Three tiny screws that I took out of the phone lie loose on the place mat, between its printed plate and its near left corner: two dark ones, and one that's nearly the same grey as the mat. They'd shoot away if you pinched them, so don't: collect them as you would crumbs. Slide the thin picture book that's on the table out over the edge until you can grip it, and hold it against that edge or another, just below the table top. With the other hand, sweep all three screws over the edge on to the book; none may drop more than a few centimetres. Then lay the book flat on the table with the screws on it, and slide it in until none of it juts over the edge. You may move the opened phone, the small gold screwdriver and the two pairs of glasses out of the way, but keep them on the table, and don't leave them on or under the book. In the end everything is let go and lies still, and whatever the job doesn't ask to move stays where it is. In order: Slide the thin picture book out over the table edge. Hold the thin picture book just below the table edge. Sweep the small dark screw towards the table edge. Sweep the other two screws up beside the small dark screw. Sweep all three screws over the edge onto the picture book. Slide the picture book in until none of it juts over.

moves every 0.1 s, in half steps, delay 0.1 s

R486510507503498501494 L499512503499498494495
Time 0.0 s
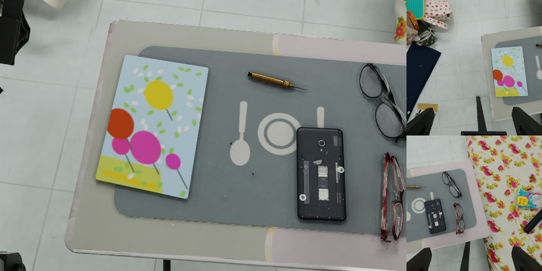C569 R586639299515587546595499470092 L437641339513589544597498476092

R472522515506496499494 L498524505495496487495
R444542526513492500483 L498534505494492479492
R423550530518492500486 L501534506493492474494
R403564534522492500475 L504538507493492470490
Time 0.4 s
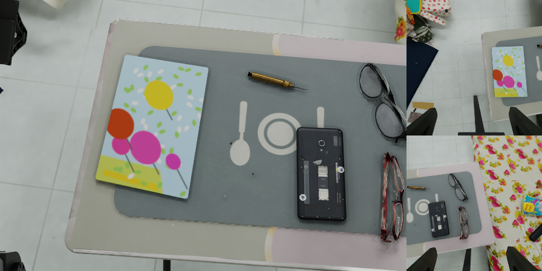C569 R580644304512585551597500477077 L436645340515590541598493479084

R397576539522494500481 L505538506494492467493
R394586539522496500473 L507540505495492464490
R398588541522498500481 L510540506494492462493
R401588539522500500473 L510538506494492462489
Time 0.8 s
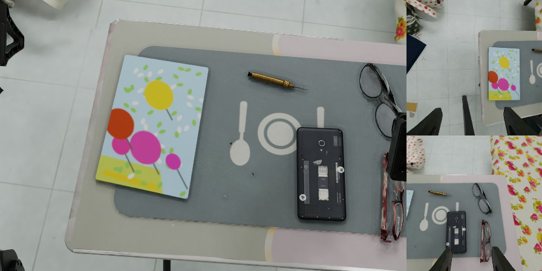C569 R560657313505576565599502490042 L435654342525589538597479486071

R404586540522500500482 L511538508494490462492
R406588541522500500478 L509540509494490462490
R408594545520500499486 L509542509492490462493
R408604545518500495490 L509542509492492462490
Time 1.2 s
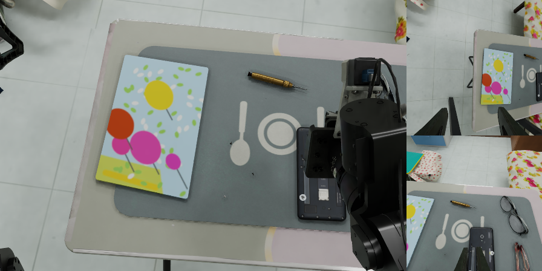C569 R539670322498563578600504500006 L434661343536586537593464493058

R408602545518498495500 L508542512492492462492
R410602544519498493500 L508542512493490461490
R410602544519496493500 L507540510493490461493
R422598536515496490500 L507540510492490462491
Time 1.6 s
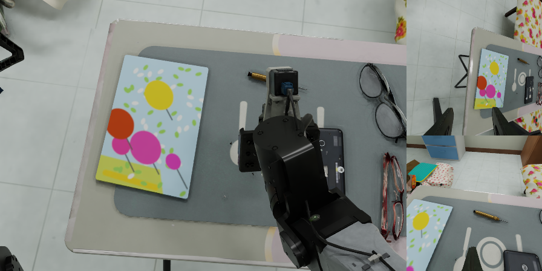C569 R517687334490548587600505509000 L434671344549580535585448502044

R434592529511498490500 L507538510493490461493
R450582521506500490500 L507540510493490461495
R455572521503504492500 L507538510492490459500
R460548523504504495500 L505538511493490461500
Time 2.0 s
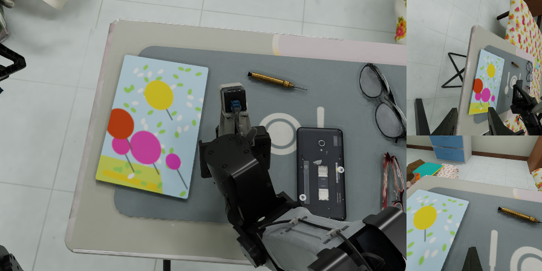C569 R507703336489546588599501512000 L433678346558574534577437508037

R465530524506506499500 L505536511493488461500
R481512519507506501500 L505536511493488461500
R490498516505506502500 L505536511493488461500
R496498513506506504500 L505532509493490461500
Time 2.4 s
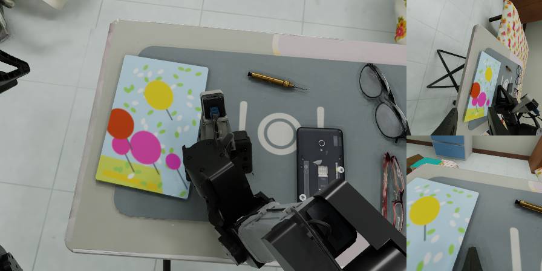C569 R502710337490546588599498512000 L433687347567566535565426516036

R496504513506506504500 L504528507492490463500
R497514511504504503500 L503522510496490466500
R496516509 L503520510498490470500
R496506509504504503500 L503508505499492476500
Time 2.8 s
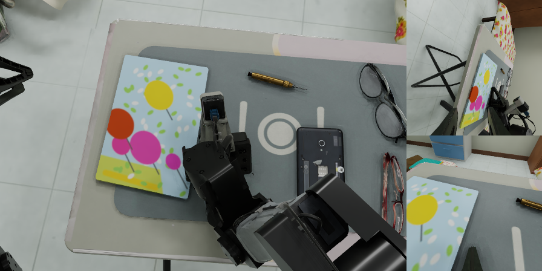C569 R502712338490545589599499512000 L433694349574557536552418523036

R497506508 L504498503500496482500
R496506506 L502492504503498487500
R498506505 L502492504502498490500
R498506505 L502492504503498492500
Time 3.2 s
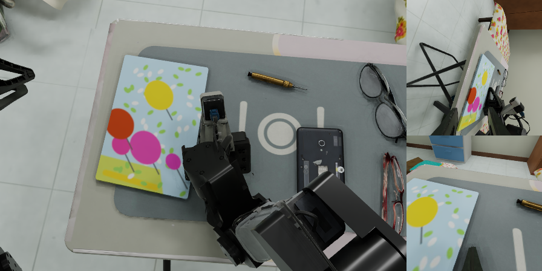C569 R502712338490544589599499511000 L433695349576554536548416525036

R498506505 L500492504503498492500
R497506504 L499494503502498495500
R498506501 L499496503
R499506498
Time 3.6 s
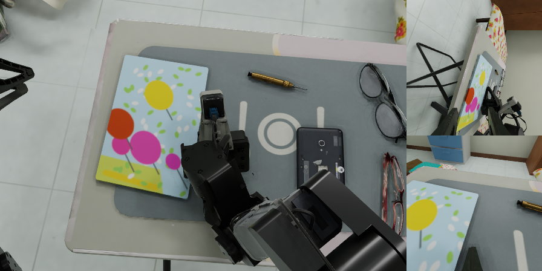C569 R502712339491543590600500510000 L433694349577552537546415525036

R499506498
R501506497
R499504498
R499504498
R499504498
R499504498
R499504498
R499504498
R497500495 L499508498504498494500
R495498491 L500516496507494487500
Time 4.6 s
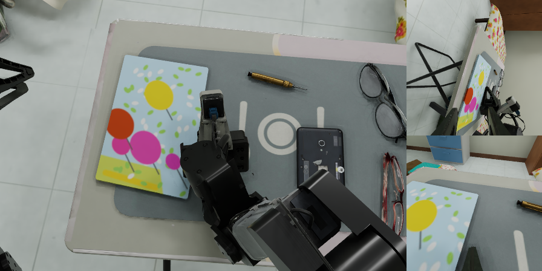C569 R502712339492543590600500509000 L433694349577551537545414524036

R483498493500502500500 L503526489509492478500
R470500495 L509532482506492472500
R458498497500508500500 L509530482509492469500
R452500498498512501500 L511528483510492468500
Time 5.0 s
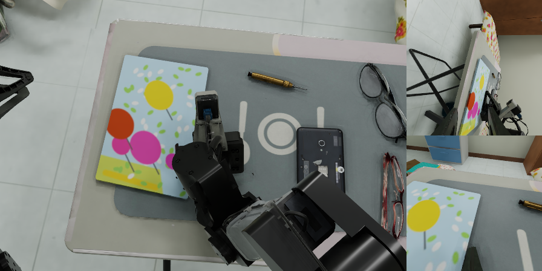C569 R500712339494543590600499507000 L433699349579543544538410520036

R450496499500514504500 L511526483511494465500
R449498497501516506500 L512524480510494463500
R451498496503516505500 L511526483513496464500
R450498499503516505500 L511528483513496469500
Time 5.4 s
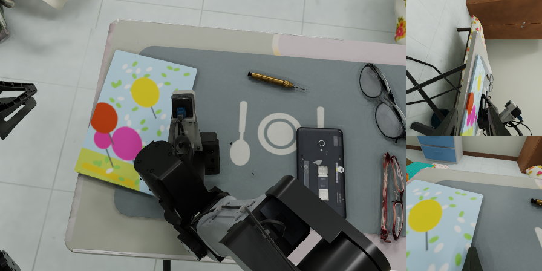C569 R492712339502544590600497499000 L433705348582528550524404514036

R465498498501512506500 L511516486511498477500
R468498499501510506500 L511510486507500478500
R470498498501508506500 L508510489506500481500
R465498498501508506500 L506514490508498485500
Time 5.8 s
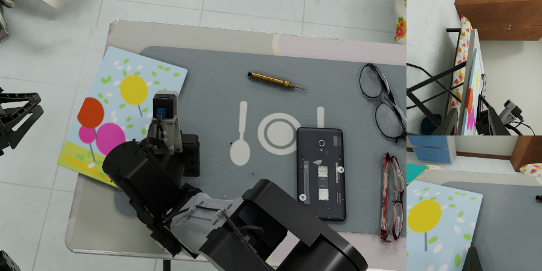C569 R487712339509543590600496492000 L434709346584516552512401511036

R470498498501504506500 L504508494511498490500
R472498498502504508500 L506506490505500488500
R474498498501504506500 L508508489500500487500
R472498498501504506500 L506510490501500488500
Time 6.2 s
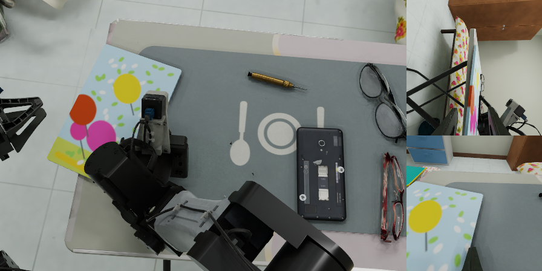C569 R483712339513543589599496487000 L435712346584509553507400506036

R470498499501502506500 L504508494504500491500
R475498499501502506500 L503506496508500494500
R481498498 L500502500507500496500
R486498498 L498498501506500499500
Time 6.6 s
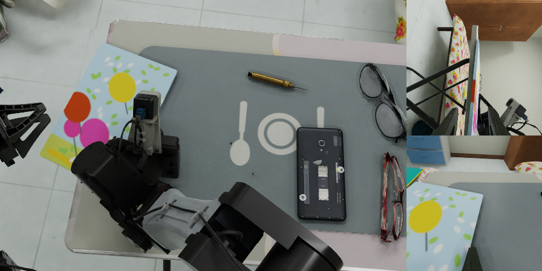C569 R481712339515543589599497485000 L436714345584506553503400507036

R486500498 L498496501506500499500
R486500498 L498496501
R487500497 L496496502
R492498497 L498496501
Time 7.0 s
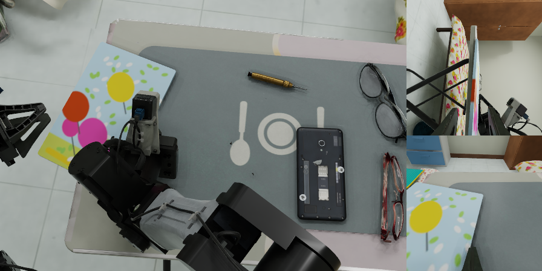C569 R480712339515542589599498484000 L436714345584506553504400505036

R493498499
R496498500
R496498500
hold
